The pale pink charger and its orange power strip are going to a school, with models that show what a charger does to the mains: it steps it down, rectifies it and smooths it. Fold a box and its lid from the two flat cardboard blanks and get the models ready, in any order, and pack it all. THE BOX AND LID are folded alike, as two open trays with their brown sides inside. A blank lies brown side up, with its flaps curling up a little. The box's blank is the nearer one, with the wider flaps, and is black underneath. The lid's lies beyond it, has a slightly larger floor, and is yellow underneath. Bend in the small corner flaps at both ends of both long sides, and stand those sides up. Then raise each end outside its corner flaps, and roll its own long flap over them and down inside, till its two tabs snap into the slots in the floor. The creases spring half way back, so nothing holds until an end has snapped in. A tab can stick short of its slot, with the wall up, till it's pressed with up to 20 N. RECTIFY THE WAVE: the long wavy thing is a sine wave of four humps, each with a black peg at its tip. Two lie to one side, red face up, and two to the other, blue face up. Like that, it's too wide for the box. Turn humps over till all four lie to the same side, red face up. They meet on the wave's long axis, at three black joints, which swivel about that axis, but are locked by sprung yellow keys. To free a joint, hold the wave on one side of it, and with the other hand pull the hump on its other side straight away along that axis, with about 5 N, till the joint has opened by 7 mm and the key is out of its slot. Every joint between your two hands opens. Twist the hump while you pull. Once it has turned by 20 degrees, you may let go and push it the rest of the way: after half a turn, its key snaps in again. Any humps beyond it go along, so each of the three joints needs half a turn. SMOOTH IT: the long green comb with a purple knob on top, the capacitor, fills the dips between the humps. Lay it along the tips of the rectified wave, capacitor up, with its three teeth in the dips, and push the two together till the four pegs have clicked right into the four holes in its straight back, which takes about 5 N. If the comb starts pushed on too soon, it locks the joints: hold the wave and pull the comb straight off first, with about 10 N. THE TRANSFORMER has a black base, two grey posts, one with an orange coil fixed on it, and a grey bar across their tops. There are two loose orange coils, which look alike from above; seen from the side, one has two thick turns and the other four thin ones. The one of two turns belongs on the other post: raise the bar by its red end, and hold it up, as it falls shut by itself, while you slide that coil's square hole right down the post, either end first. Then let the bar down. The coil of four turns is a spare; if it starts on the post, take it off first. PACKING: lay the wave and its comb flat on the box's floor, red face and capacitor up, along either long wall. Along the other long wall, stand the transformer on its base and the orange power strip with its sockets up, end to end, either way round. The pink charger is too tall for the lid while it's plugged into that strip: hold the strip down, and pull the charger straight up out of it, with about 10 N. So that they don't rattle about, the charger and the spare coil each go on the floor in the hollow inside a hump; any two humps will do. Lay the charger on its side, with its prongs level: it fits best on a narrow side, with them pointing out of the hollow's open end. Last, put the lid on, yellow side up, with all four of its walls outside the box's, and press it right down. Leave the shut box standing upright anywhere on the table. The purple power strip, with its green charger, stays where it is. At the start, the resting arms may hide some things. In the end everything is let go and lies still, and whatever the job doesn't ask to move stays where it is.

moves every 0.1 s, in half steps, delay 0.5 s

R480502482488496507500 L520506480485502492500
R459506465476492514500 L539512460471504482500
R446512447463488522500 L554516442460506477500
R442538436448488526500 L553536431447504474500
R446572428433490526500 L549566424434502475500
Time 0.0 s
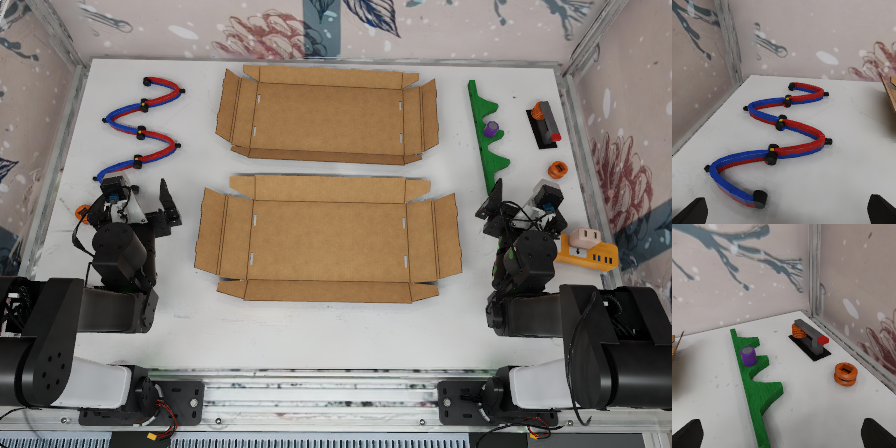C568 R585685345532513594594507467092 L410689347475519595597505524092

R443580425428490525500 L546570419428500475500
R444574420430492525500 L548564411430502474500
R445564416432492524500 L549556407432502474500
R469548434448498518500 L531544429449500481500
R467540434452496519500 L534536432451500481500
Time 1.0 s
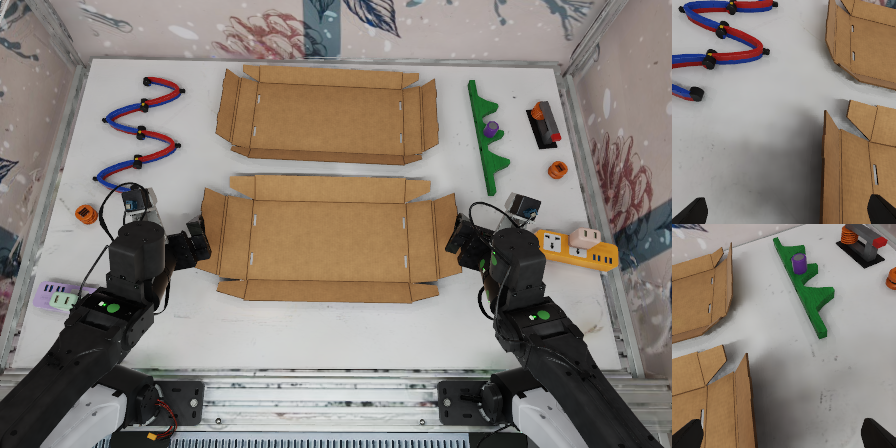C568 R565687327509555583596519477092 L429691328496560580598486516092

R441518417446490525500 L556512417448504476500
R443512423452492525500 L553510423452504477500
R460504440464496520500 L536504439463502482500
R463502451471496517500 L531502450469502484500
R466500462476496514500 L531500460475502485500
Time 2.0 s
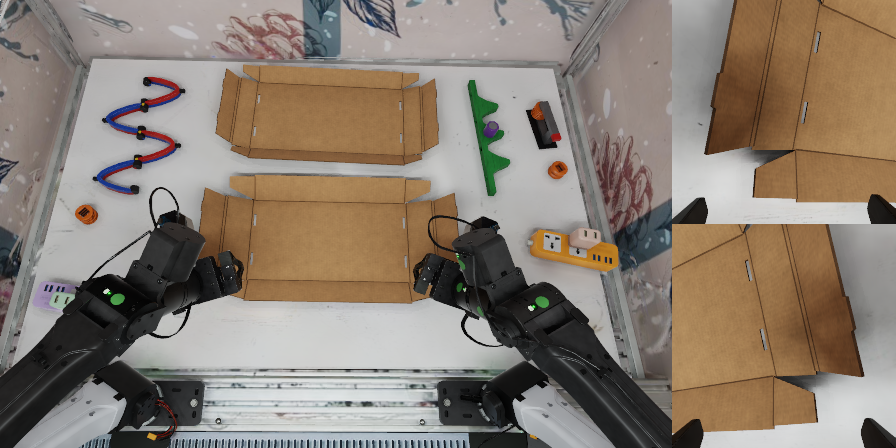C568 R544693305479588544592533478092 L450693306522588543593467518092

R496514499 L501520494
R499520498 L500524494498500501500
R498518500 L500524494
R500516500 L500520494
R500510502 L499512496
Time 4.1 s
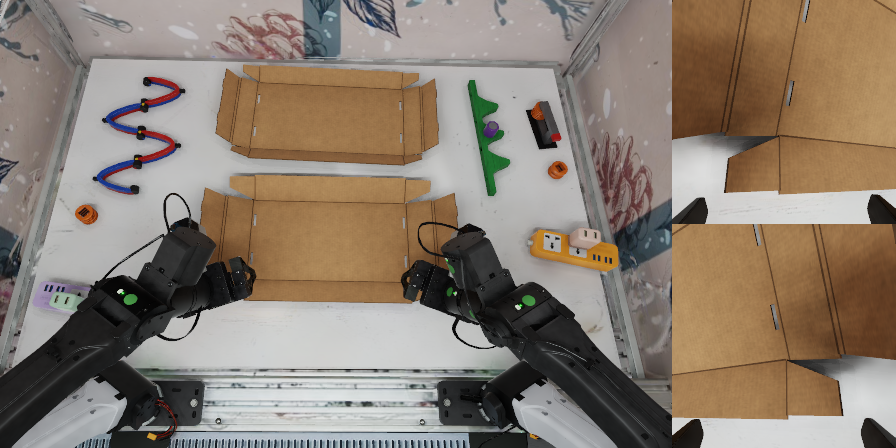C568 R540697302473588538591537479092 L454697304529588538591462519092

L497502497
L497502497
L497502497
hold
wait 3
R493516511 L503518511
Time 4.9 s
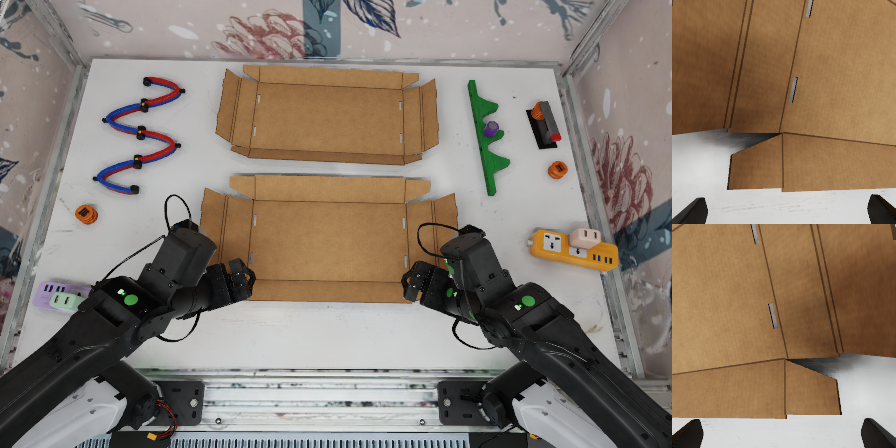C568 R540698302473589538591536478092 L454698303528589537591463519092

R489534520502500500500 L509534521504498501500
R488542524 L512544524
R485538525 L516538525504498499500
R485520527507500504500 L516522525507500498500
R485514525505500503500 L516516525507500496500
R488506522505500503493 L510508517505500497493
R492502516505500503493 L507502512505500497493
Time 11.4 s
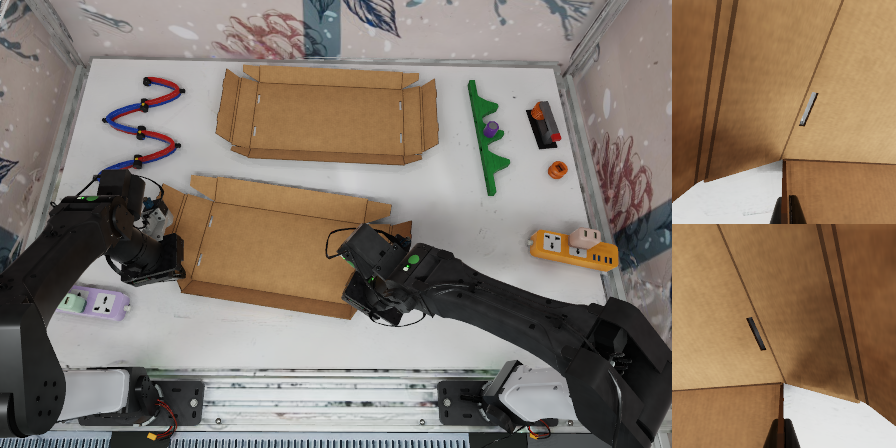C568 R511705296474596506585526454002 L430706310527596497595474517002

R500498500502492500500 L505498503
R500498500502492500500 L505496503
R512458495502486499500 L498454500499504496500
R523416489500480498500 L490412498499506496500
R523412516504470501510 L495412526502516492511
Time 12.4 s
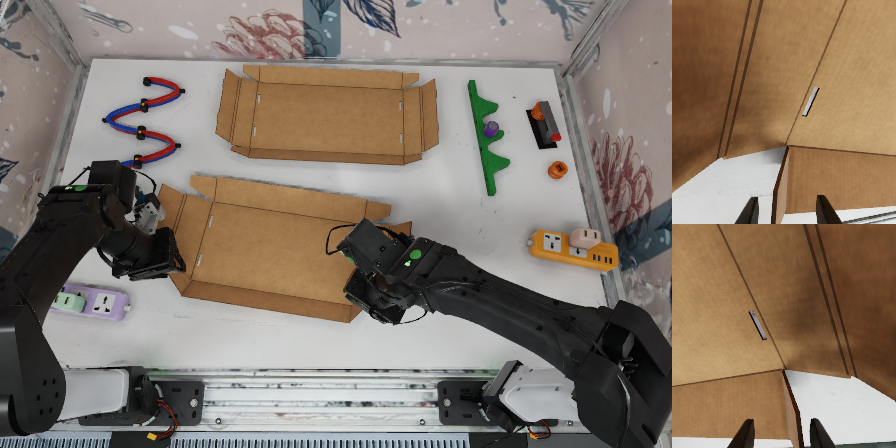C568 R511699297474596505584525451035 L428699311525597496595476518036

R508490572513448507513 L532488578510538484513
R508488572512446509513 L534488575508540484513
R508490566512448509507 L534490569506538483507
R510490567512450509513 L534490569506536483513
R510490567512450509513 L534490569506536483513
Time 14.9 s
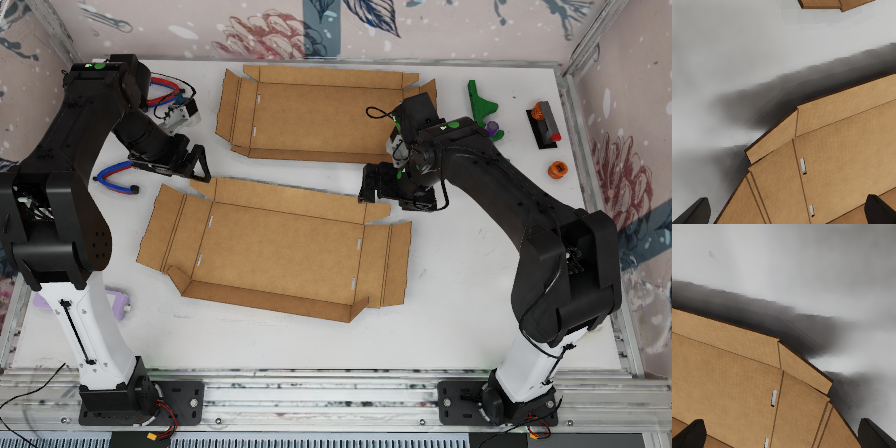C568 R522696342467594506594533501088 L431696356532595494589468467089

R494510492501488502500 L523510500500506492500
R494508492501488504500 L521508499500504492500
R495508495501488504500 L515506498500502494500
R495508495501488502500 L509502498
R494508492501488504500 L504502499
R496508493501488504500
R496508493501488504500
R494508492503488505500
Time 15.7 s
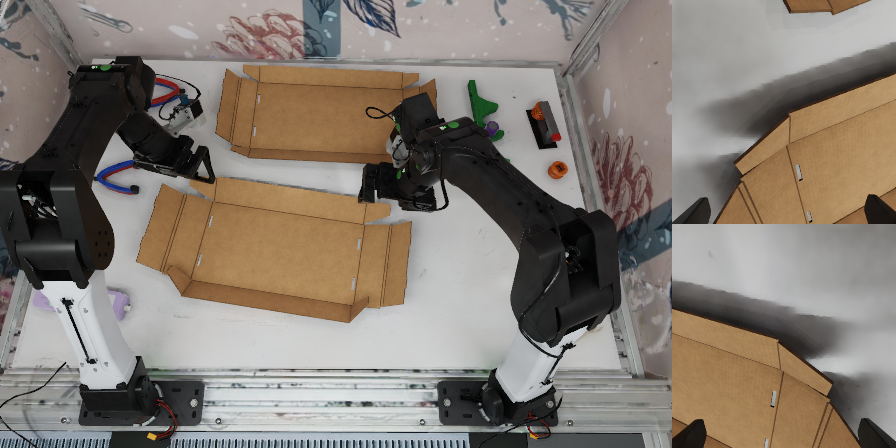C568 R521696342467594506594533501088 L433697356534594493587466465089

R494508492501488502500
R494508492501488504500
R496506493501488504500
R495506495501488502500
R494506492501488502500
R488520497501488504500 L505512503
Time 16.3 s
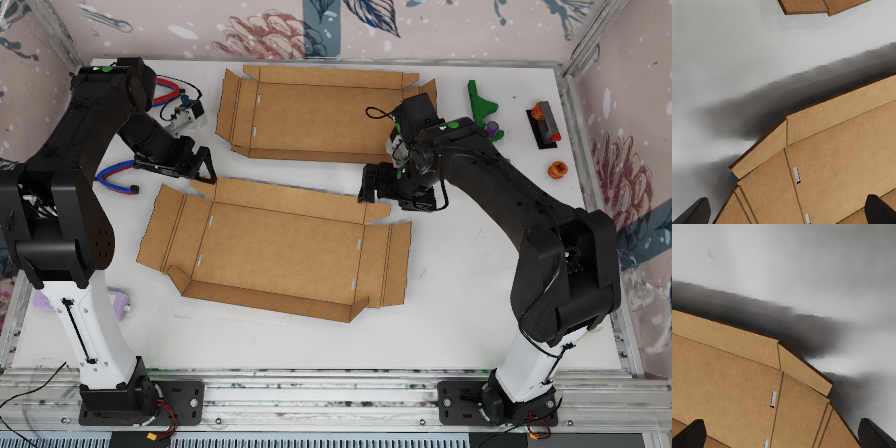C568 R521696342467594506594533501088 L434698356535594493587465465089

R487532501501488504500 L509524504
R485540502501488504500 L511532505
R484540500501490504500 L511532507
R484532498503490505500 L508528508
R482526497503488505500 L506522508
R483526496503488505500 L505520505
R483526496501488504500 L505518503
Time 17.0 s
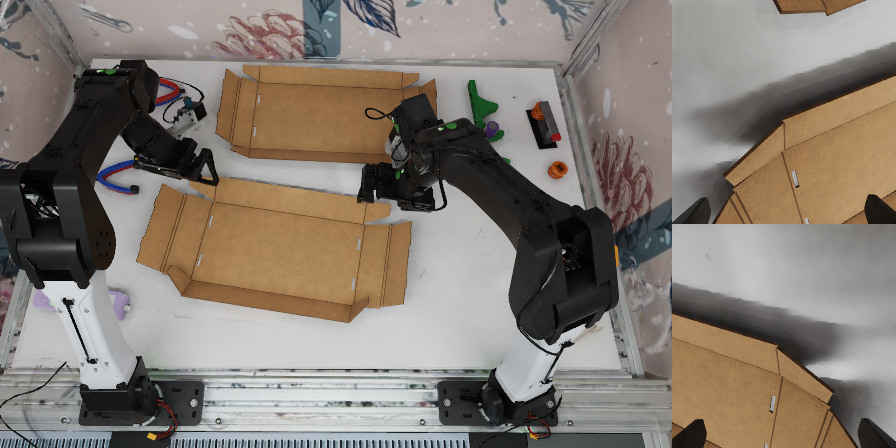C568 R521698342467594506594533501088 L435700355535593493587465465089

R487522493501488502500 L503514503
R487520493501488504500 L504512501
R487518493501488504500 L502512500
R488516491501490504493 L500510500500496500493
R488516489501490504493 L500506502502496500493
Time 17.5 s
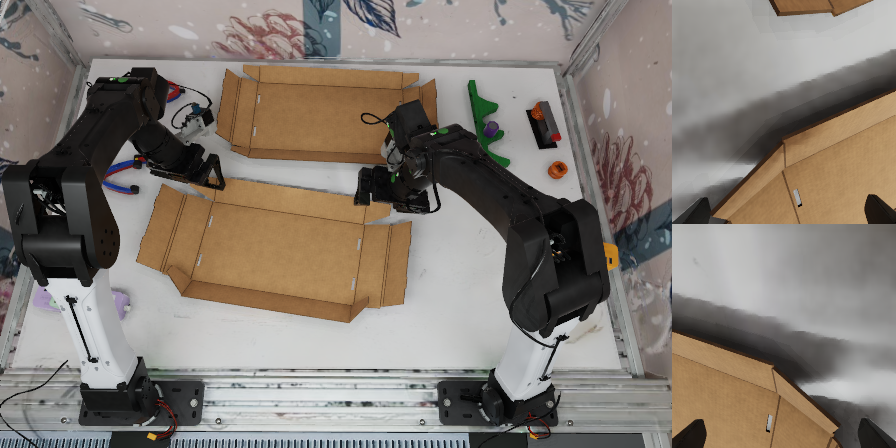C568 R520703344467594506594533501088 L437704356535593493586465464089

R490512489501490502486 L500502502502496500486
R490510489501488502486 L499498504502496500486
R492508490501488502486 L499494506502498500486
R492508490501488502486 L499494504502498500486
R492508490501488502486 L499494504502498500486
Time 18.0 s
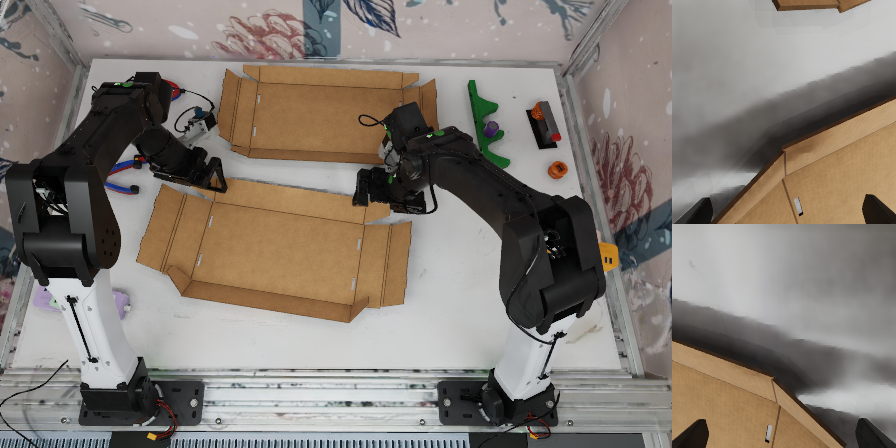C568 R519704344466594507594534502084 L437706355535593493586465464085

R492508490501488504486 L499494504502498500486
R492508490501488504486 L499494504502498500486
R492506492501490504486 L499494504500498500486
R491504494501490504486 L500494502500498500486
R491504494501490504486 L500494502500498500486
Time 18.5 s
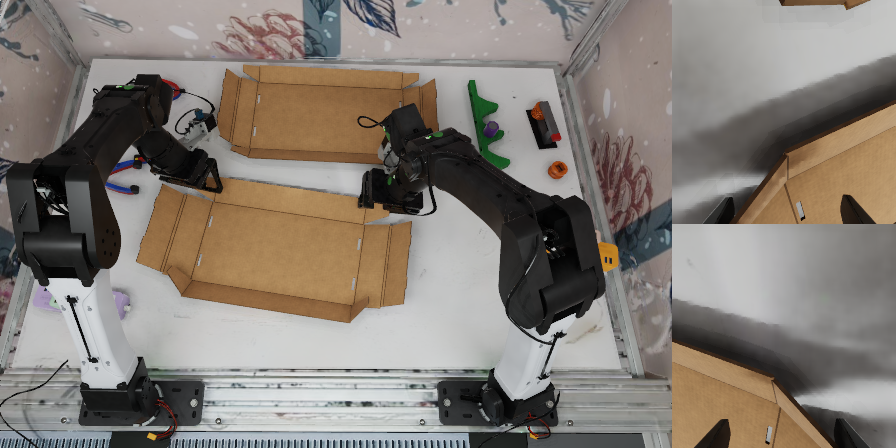C568 R519705344467594507594533501058 L437707355535593493586465464058

R491504494501490504486 L500494502500498500486
R491504494501490504486 L500492502500498500486
R491504494501490504486 L499492504500498500486
R491504494501492504489 L500494502500498500489
R493502494501494502491 L500494502500498500491
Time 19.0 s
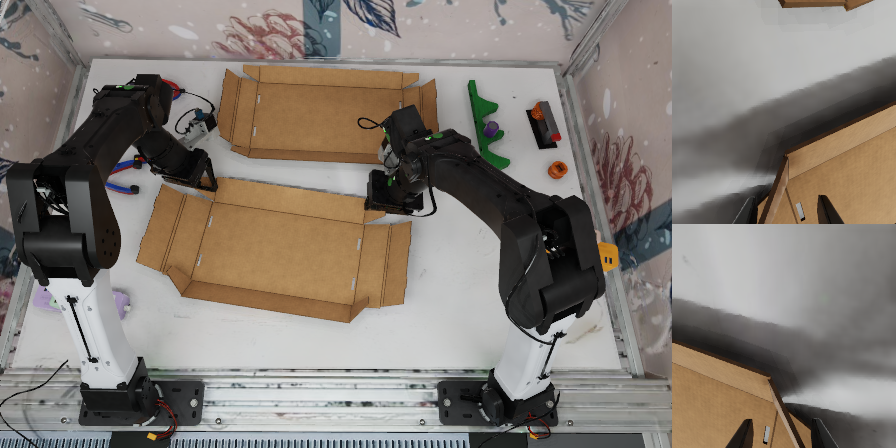C568 R519705344467594506594533502031 L437707355535593493586465464032

R495500497500496502494 L500494502500498500494
L499494504
R503502497 L497494503
R503502497 L497494503
R503502497 L497494503
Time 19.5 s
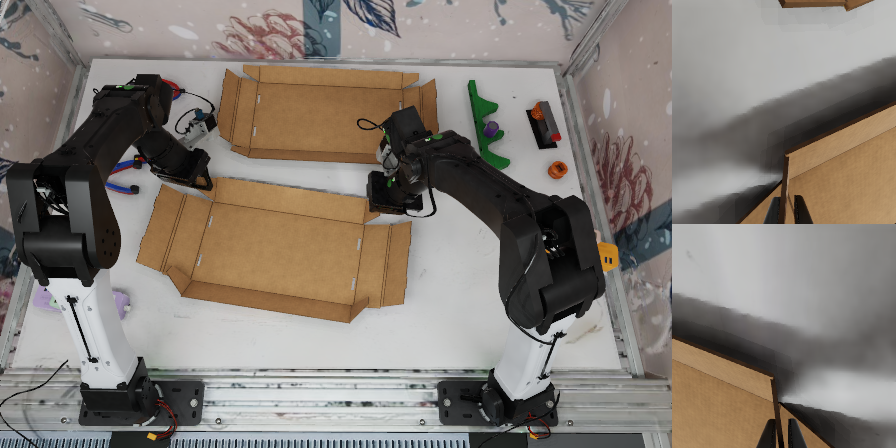C568 R518706343465594506594535504005 L437707355536593493586465464005

R503502497 L497494503
R503502497 L497494503
R503502497 L497494503
R503502497 L497494503
R503502497 L497496503
R503502497 L497498503
L497498503
L497498503
L497498503
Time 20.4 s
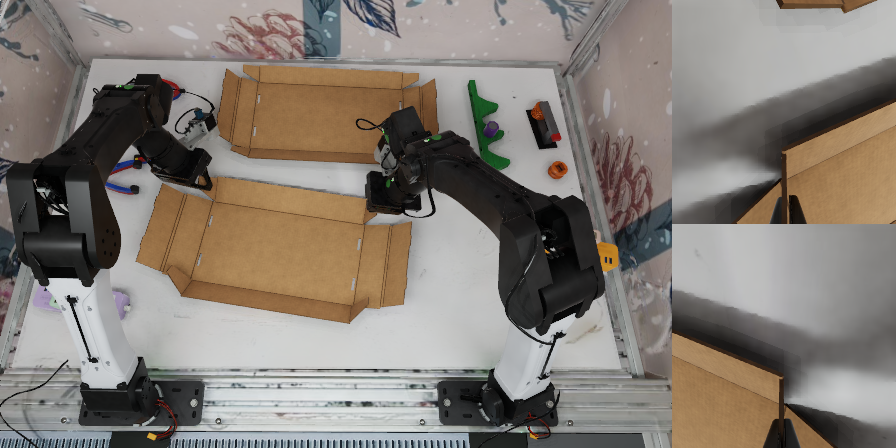C568 R518706343464593506593536505002 L438707355536593493587464466002

L497500503
L497500503
L499500504
L499500504
L497500503
L499500504
R502502500500498498528 L499500504
R502502500500498498528 L497500503
R500500502500502500518
R497496503
R497494505501508502500
R497494505501508502500
R504466501499508504500
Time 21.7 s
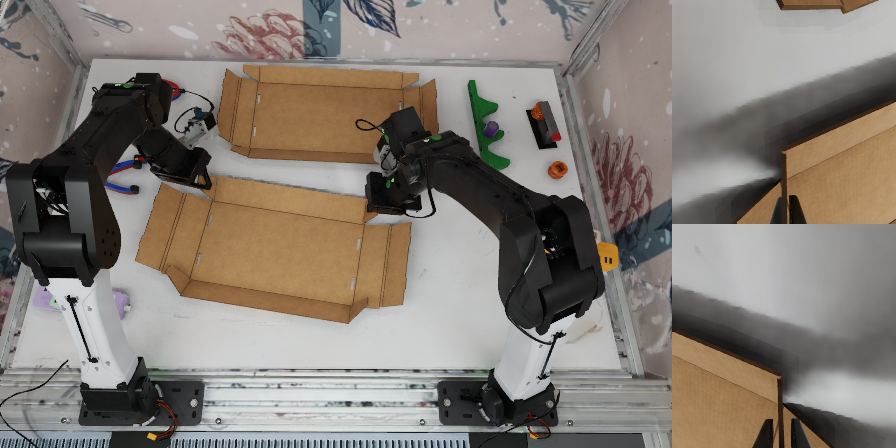C568 R518706343465593505593535507020 L437706355536593493587464466002

R513436497497506503500
R513430499499508504500
R510406509506506508500
R513390516512506509500
R497404520520494511500 L500500498516496502498
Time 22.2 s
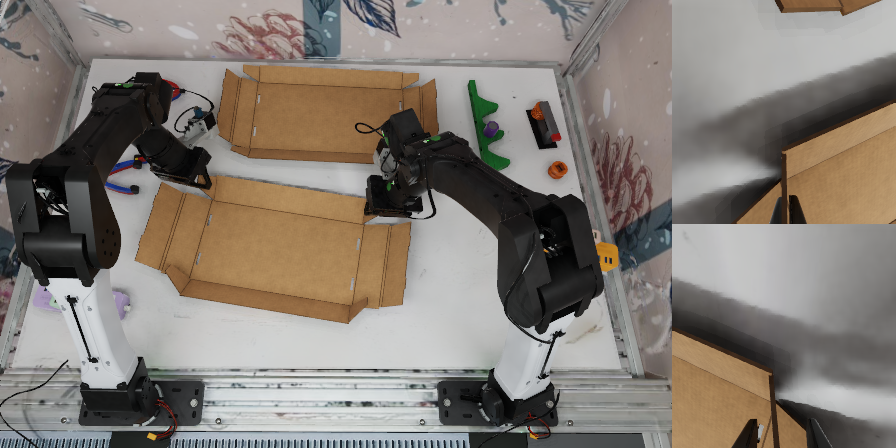C568 R519707342466594504594533509029 L437706355536593493587464465002

R479426519528480511500 L500498498532494502498
R465454514530470510500 L501490496545492503498
R459468516535464509500 L499488504551490503498
R452470517539460510505 L502488517555488502498
R451468521541460510505 L503486521559488503498
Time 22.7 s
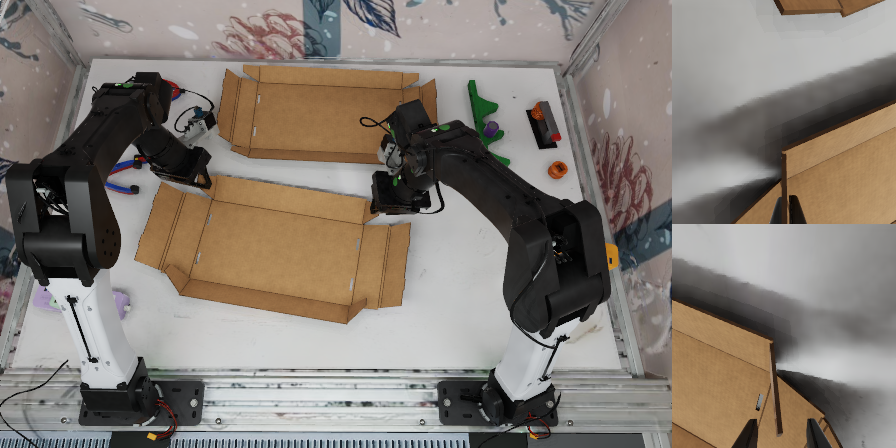C568 R521699340467595501594532512029 L437707356535593494587465465002

R452462527543460511500 L502484523560488501498
R451460529544460513500 L502482523560488499498
R450460526542460513500 L502482523560488499498
R451460522542460515500 L502478525563486497498
R449460522540460514505 L501476527565486498498
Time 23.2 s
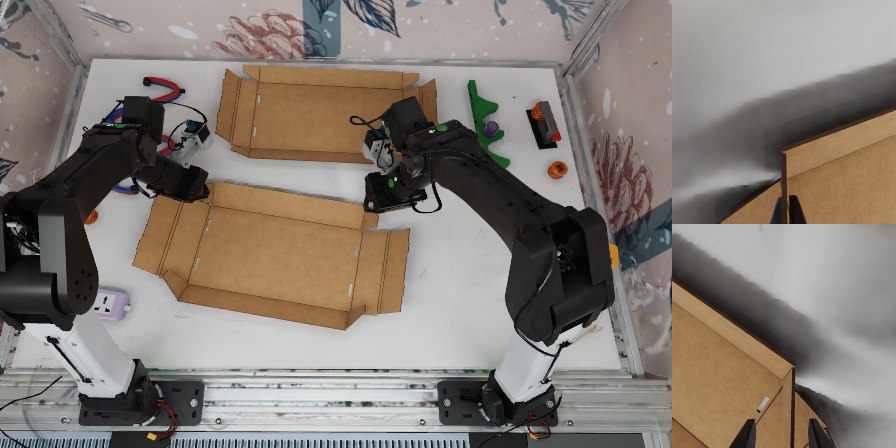C568 R517697340465594505588531537032 L437706351534592518588475461002

R447464520537460516505 L501470527565484496498
R446466519537460516500 L501484511555486496498
R444472517535460515500 L500498492545486495498
R445474515533458515500 L499498496532490496498
R445472515533458517500 L500496500519494499498
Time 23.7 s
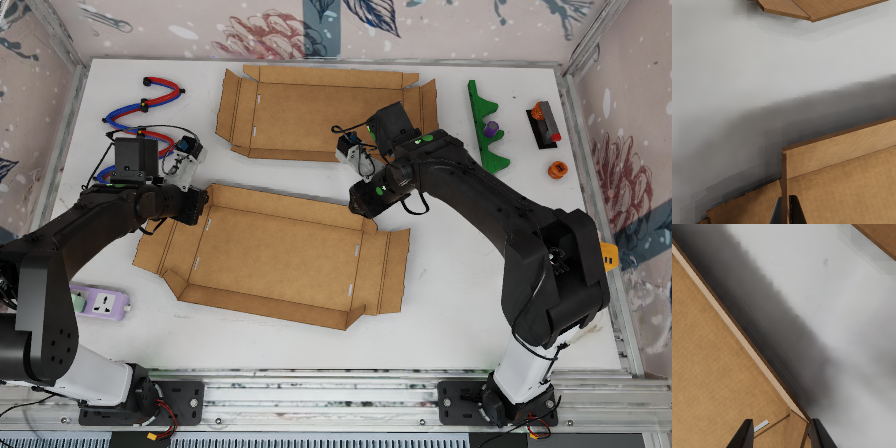C568 R510698341461592510571523566035 L437706349533582547591487460002

R444472517533458517505 L500496502509496498498
R442476516531458516505 L500496502504496499498
R442476516531460516500 L500496502504496499498
R444476517529464516500 L500496502504496499498
R450470518525472517500 L499496504504496499498
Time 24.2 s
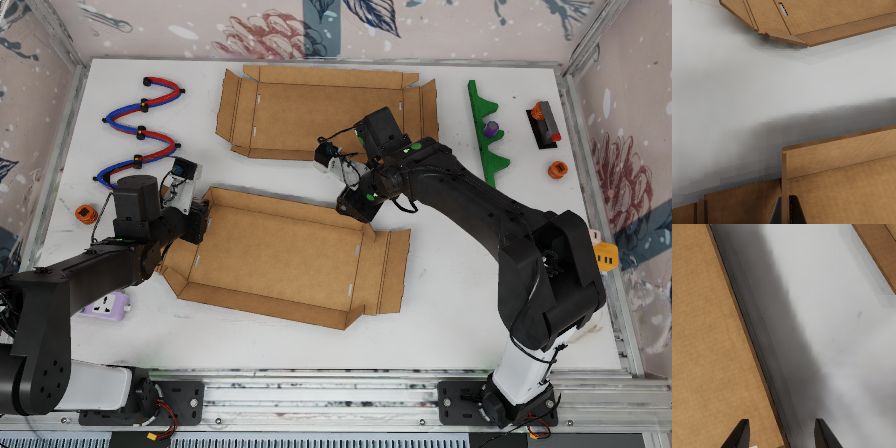C568 R503697342456589515548509587038 L437706347531566568593495463002

R454472517519480515500 L500496502504496499498
R459478516514486516500 L500496502504496499498
R463476517511492515500 L500496502504496499498
R467478516507498514500 L500496502504496499498
R471480515505502514500 L500496502
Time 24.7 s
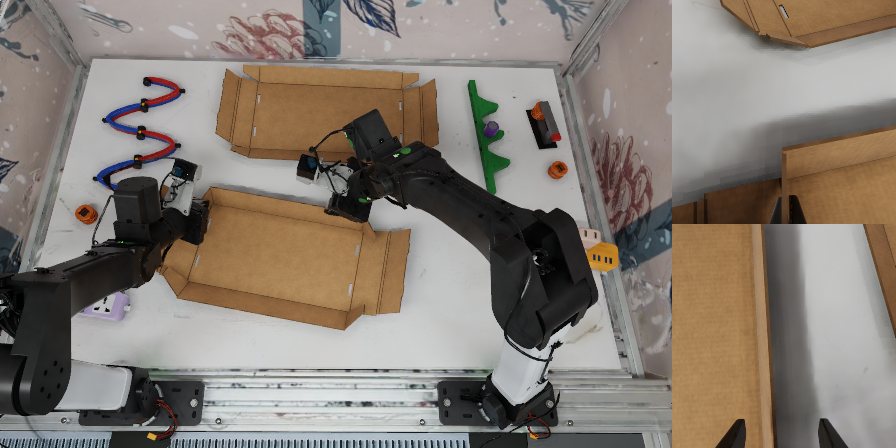C568 R497697343450585516522495597043 L437706347531566569593495463002

R474484514503504513500 L500496502
R474484514503506513500 L500496502
R476482514501506513500 L500496502
R478482513501506513500 L500496502
R480480513501508513500 L500496502
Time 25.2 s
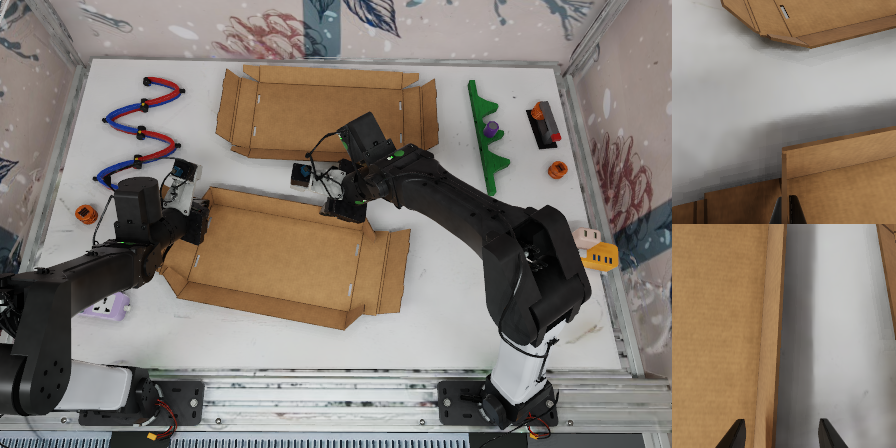C568 R494699343449585515512490599043 L437706347530566569593496464002

R480476513501508513500 L500496502
R480476513501508513500 L501496502
R480476513501506513500 L501496502
R481476512501506513500 L502496500
R481476512501506513500 L502496500
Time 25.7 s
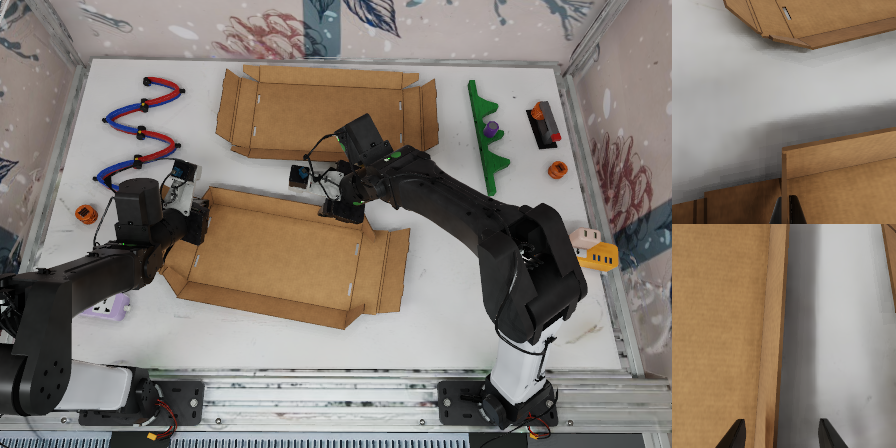C568 R494700343449584515512489599043 L437706347529565570593496465002

R480476513501508513500 L502496500
R480476513501508513500 L502496500
R481476512501508513500 L502496500
R480476513501506513500 L502496500
R481476512501506513500 L501496502
R480476513501506513500 L501496502
R481476512501508513500
R480476513501508513500
R480476513501508513500
R480476513501506513500
R480476513501506513500
R480476513501506513500
R480476513501508513500
R480476513501508513500
R481476512501506513500
R481478510501506513500
R483478510501506511500
R483478510499506510500
R483480508499506510500
R483478508499506510500
R483478508499506510500
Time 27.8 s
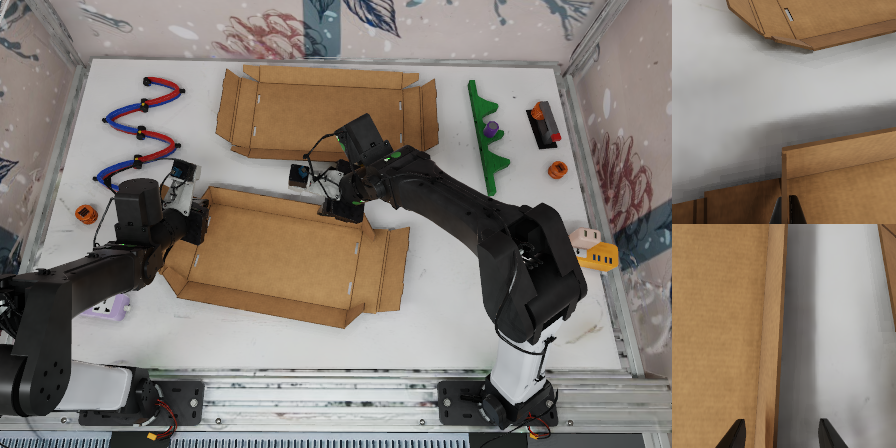C568 R493700344448584516512489599043 L437706347529565571594496465002

R483480508499506510500
R483480508499506510500
R483478508499506510500
R483480508499506510500
R483480508499506510500
R483480508499506510500
R483480508499506510500
R483478508499506510500
R485480509499506510500
R488482507502504509500
R490486506500502506500
R493488504
R493488502
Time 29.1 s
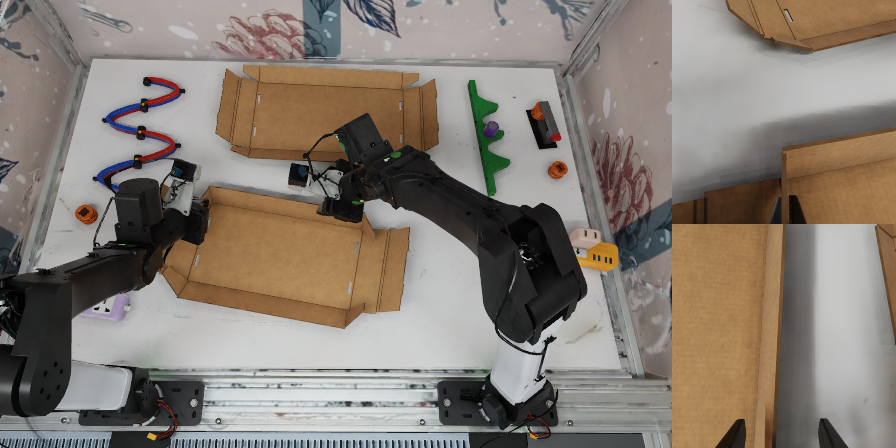C568 R493699344448584516513489599043 L437706347529565571594496465002

R493490502
R493490502
R492492500503506505500
R488494497505508505500
R489508493503508505500
R496522491500508502500
R499530496498508501500
R500536498498506501500
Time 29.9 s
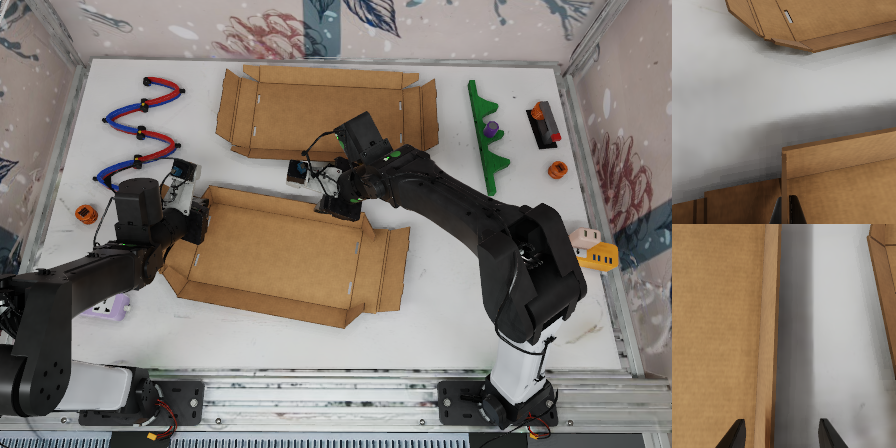C568 R492698344446582517514489598043 L437706347529564571594496465002

R501544496496504501500
R502550492494502500500
R502546490491502502493
R502536490491502504493
R501522494491502504486
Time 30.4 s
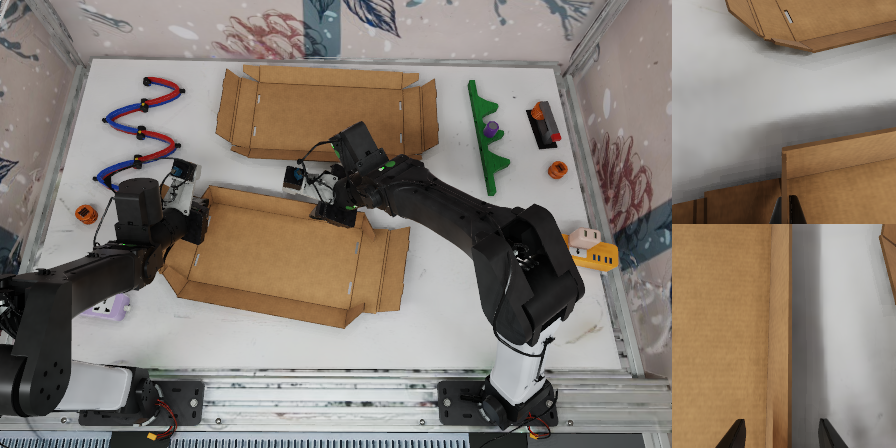C568 R490701343445581517516490598043 L437706347529564571594496465002

R501510496489504503486
R500502498489504503486
R500496498491504504486
R500496498491502504487 L500500500500500500528
R503496497493502504490 L500500500500500500528
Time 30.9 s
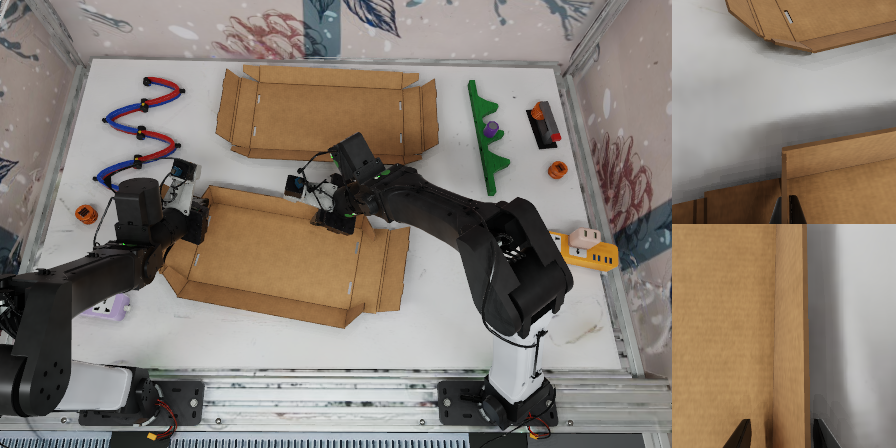C568 R490709341445582514516494598034 L437706347529564571594496465002

R504498501495502503493 L500500498500500500518
R505498503498502501495 L500502498
R505498505
R507498506
R507498506
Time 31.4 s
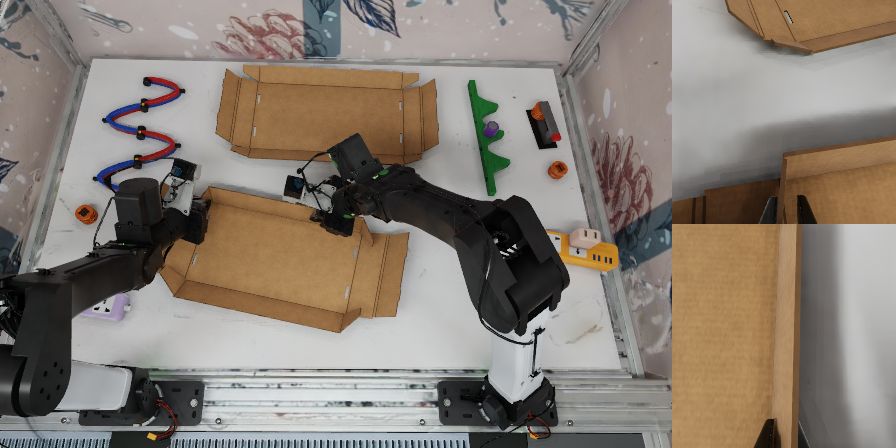C568 R489710340444582511516498599008 L437706347529564571594496465020

R507498506 L496476484496500499500
R505498505 L493450471490502499500
R505498505 L491430463486502498500
R505498505 L491426465485496496500
R503498505 L483444461481490493500
R503498505 L484476459477488492500
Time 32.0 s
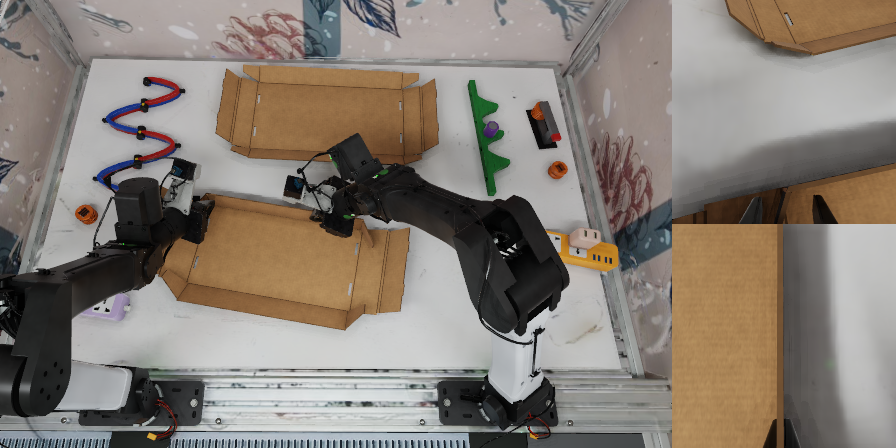C568 R489710340443582510517499599002 L437705347529564571594497465029

R503498505 L476500463472476487500
R503498505 L471514468470466480500
R503498505 L465520468467458475507
R503498505 L463516468468456473507
R502496507 L465514468468454473507
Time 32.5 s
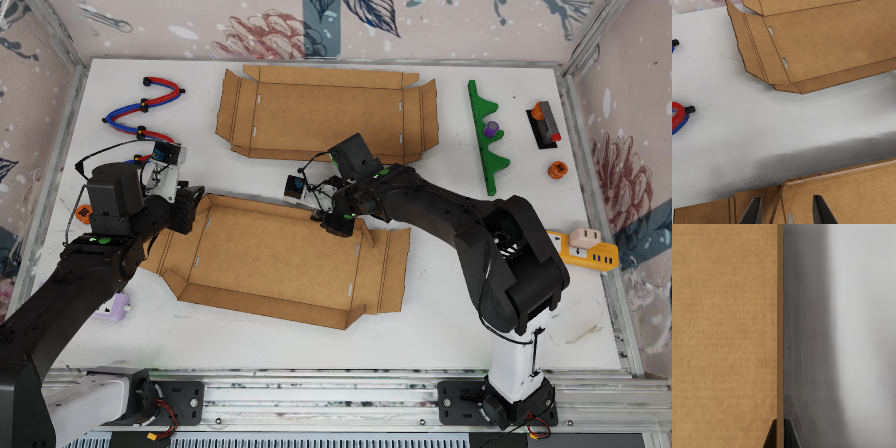C568 R489710340444582510517500599002 L436686345530561574594496466029

R499494510 L465514466468454473500
R498494510 L466516464468454473505
R497494505 L466516462466454473500
R498496501 L466514462466454471505
L468514463468454471500
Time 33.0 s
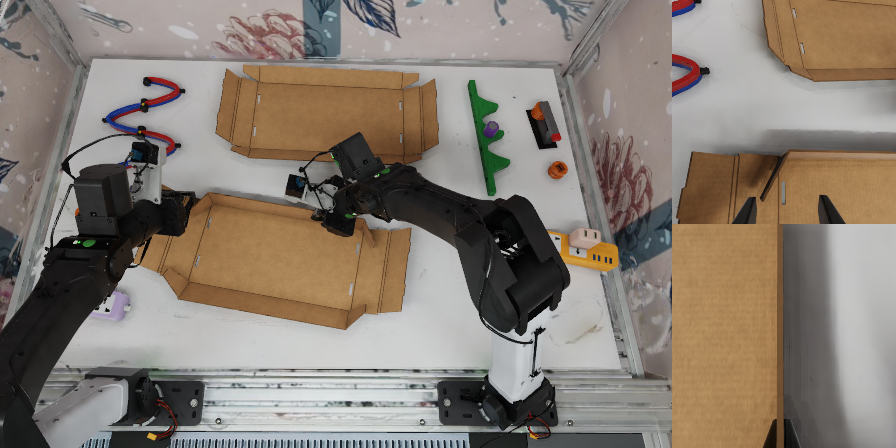C568 R490710340443582510517500598002 L432685341524567570597480485036

L471516460466456471505
L474516458466456471500
L476514459466456471505
L478516457467458469500
L478518455465458468505
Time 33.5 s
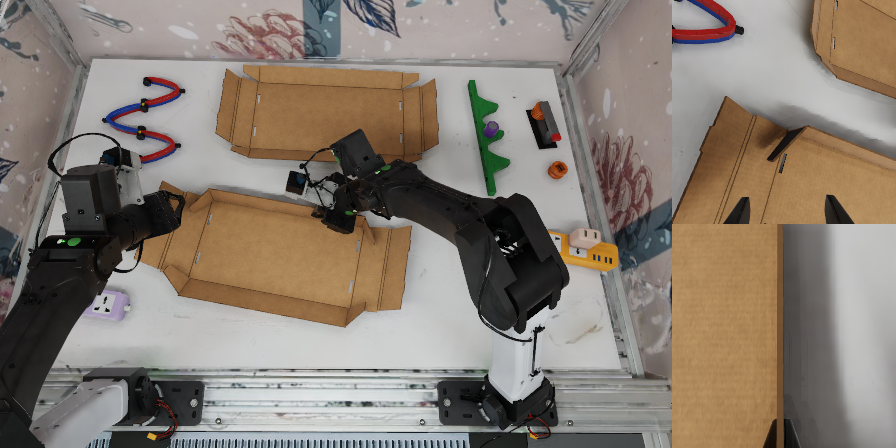C568 R490709341444582510518500598002 L427685336519574565592464514044

L478522455463458468500
L480520456462458470505
L482520456461458467500
L483522454459458467505
L483522452459458467500
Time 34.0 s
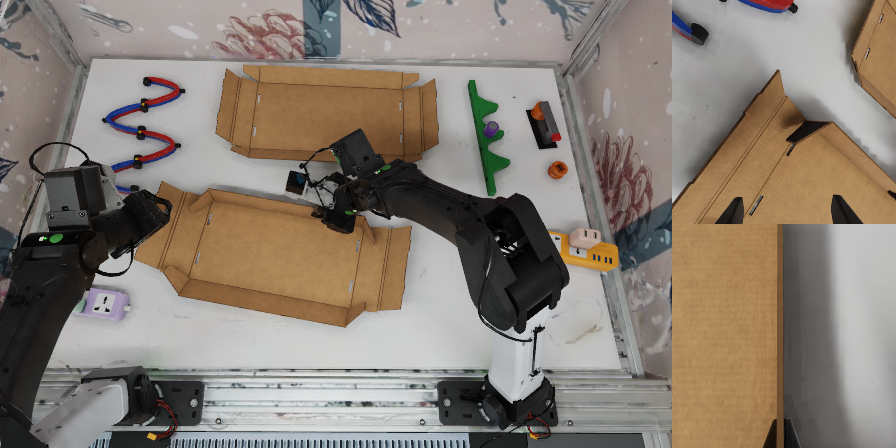C568 R490709341443582510518500598002 L422686331516581557575453546052

L486520451461458467505
L486520449461458467500
L488518449461458467505
L488518449459458465500
L490516450459458465505
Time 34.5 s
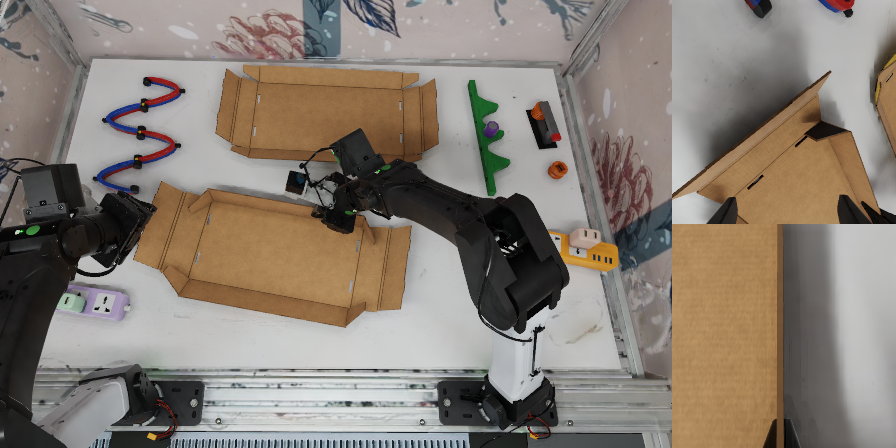C568 R489709341443582510518500598002 L417686327517586549554451568059

L490516450459458465500
L493514449459458465505
L495512447460458463500
L497512448460458463505
L497510448460458463500
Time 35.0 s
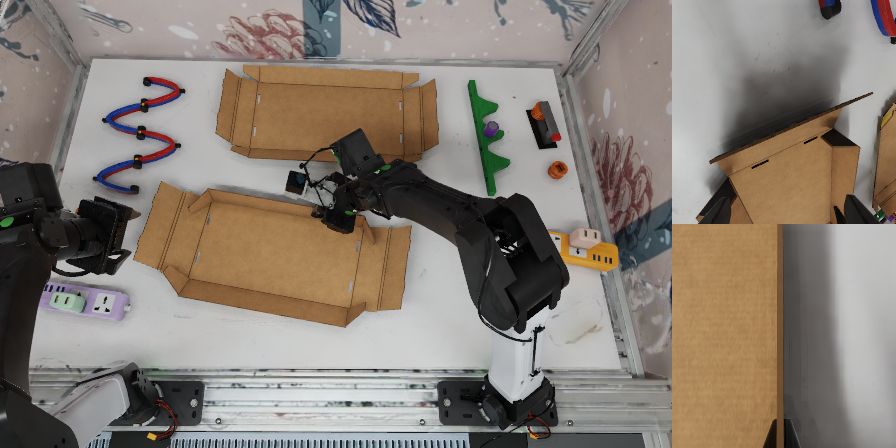C568 R489709341443582510518500598002 L412686322520589540526456586066

L498510450460458463500
L498508452462458461500
L502520453464462464506
L506532454467466467506
L511552466474476473506
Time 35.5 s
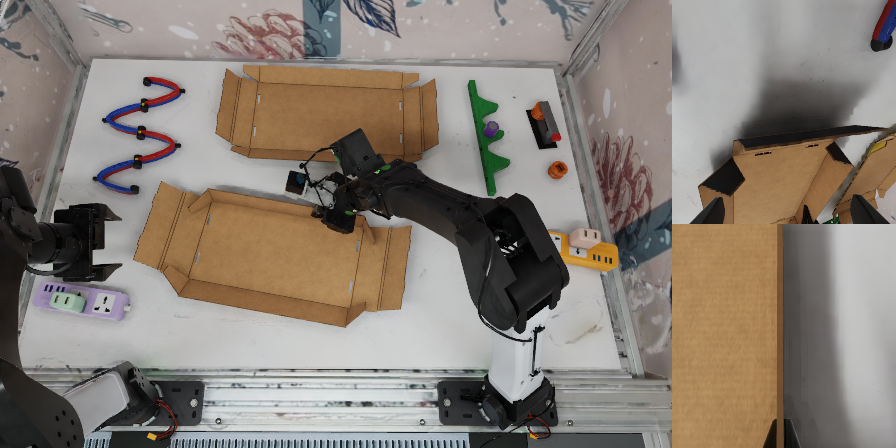C568 R489709341443582510518500598002 L408686318526591533496467594073

L513572472481482479500
L521586476484490483505
L519582482488494489500
L516570487492496492500
L516550487491498494500
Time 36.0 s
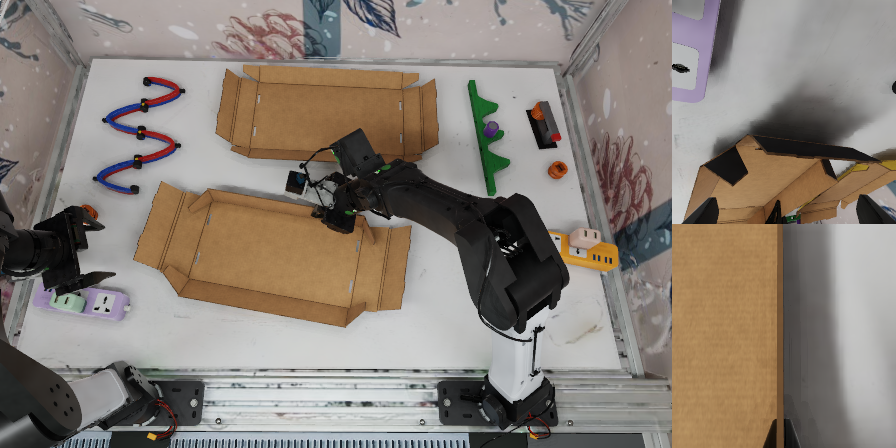C568 R489709341443582510517500598002 L403688314532590528470481594080

L516546486490498491500
L519544482488498491500
L521546476486498490500
L523542475486500490500
L521538474486500490500
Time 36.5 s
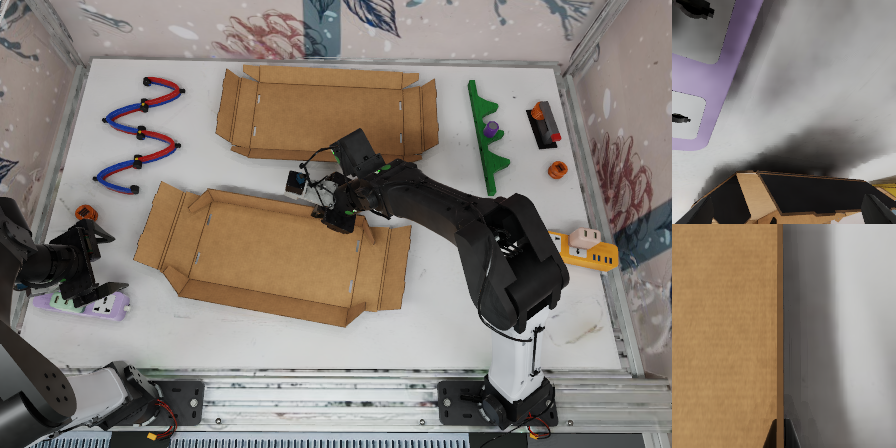C568 R489709341443582510517500598002 L404700313533590528464485592085

L522538472486500490500
L524540471484500490500
L524538471484500490500
L524534469484500490500
L523528467484498490500
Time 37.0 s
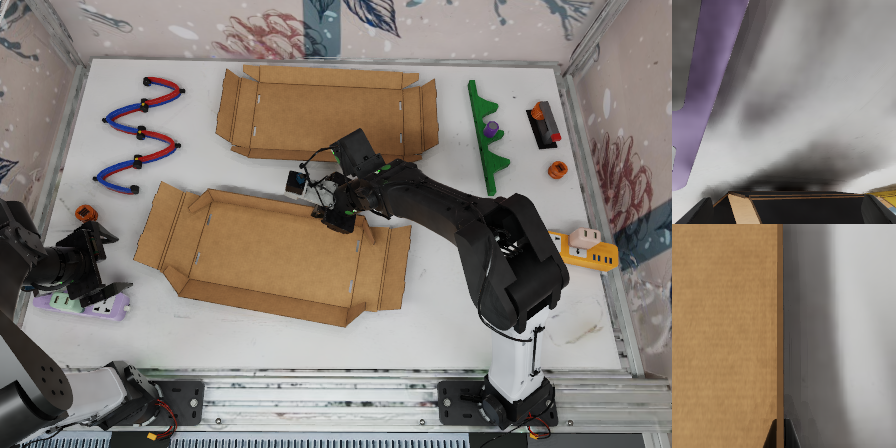C568 R489709341443582510517500598002 L403704314532590530464482592085

L523524467482498489500
L524522465482498489500
L524522465482500489500
L524522465482500489500
L524522465482500489500
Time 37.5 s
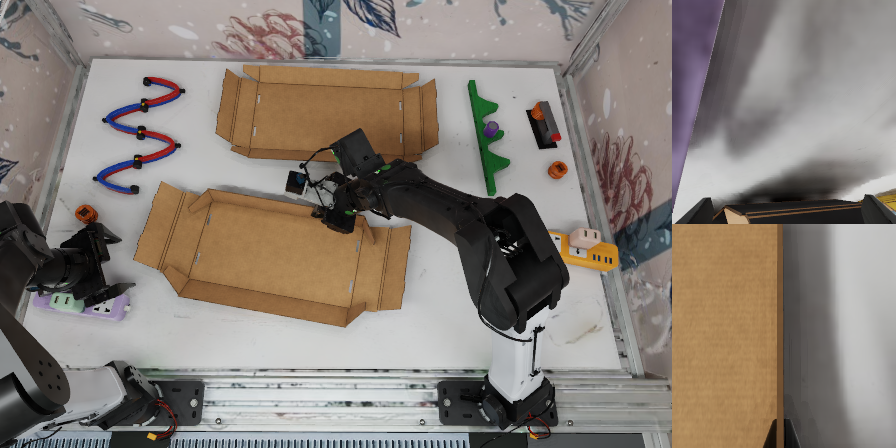C568 R489709341443582510517500598002 L403707315531590531465481592085

L524522465482500489500
L524522465482500489500
L521520466482500489500
L518516471485500492500
L518514471485498492500
L518514471485498492500
L518514471485498492500
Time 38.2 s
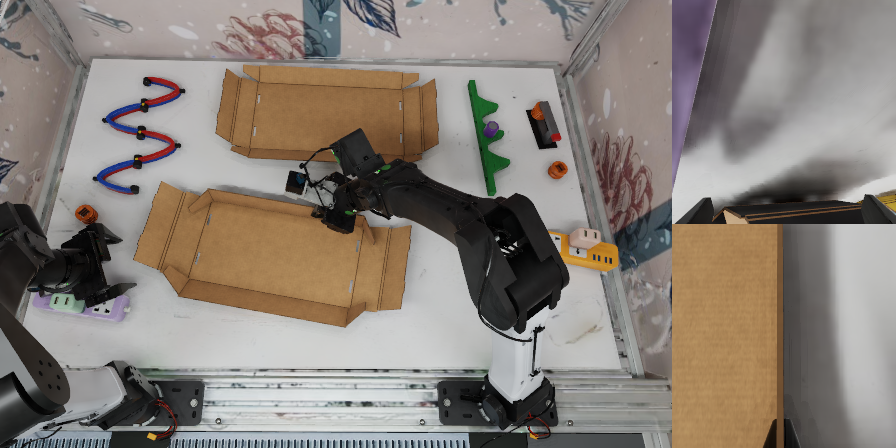C568 R489709341443582510517500598002 L404708315532590531464481592085

L518514471486498490500
L518514471486500490500
L518514471486500490500
L518514471486500490500
L518514471486498490500
L518514471486500490500
L518514471486500490500
L518514471486500490500
L518514471486500490500
L518514471486500490500
L518514471486500490500
L518514471486500490500
L518514471486500490500
L518514471486500490500
L518514471486498490500
L518514471486500490500
L518514471486500490500
L518514471486500490500
L518514471486498490500
L518514471486500490500
L518514471486500490500
L518514471486500490500
L518514471486498490500
L518514471486500490500
L518514471486500490500
L518514471486500490500
L518514471486500490500
L518514471486500490500
L518514471486498490500
L518514471486500490500
L518514471486500490500
L518514471486500490500
L518514471486500490500
L518514471486500490500
L518514471486500490500
L518514471486500490500
L518514471486500490500
L518514471486500490500
L518514471486500490500
L518514471486500490500
L518514471486500490500
L518514471486500490500
L518514471486500490500
L518514471486500490500
L518514471486500490500
L518514471486500490500
L533516467473496485500
L549518461457494481500
L562518458448492476500
L569514456447488472500
L571510458463484476500
L573506463479482478500
L571504466495482486505
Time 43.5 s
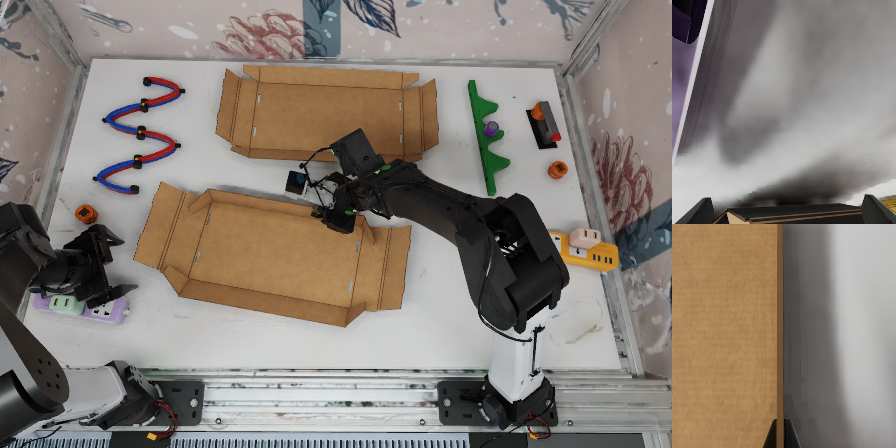C568 R489709341443582510517500598002 L404709315532591528465484592085

L567502474510480492505
L560498482520480495500
L556496492523480498500
L549494500521482497500
L541494509519486497500
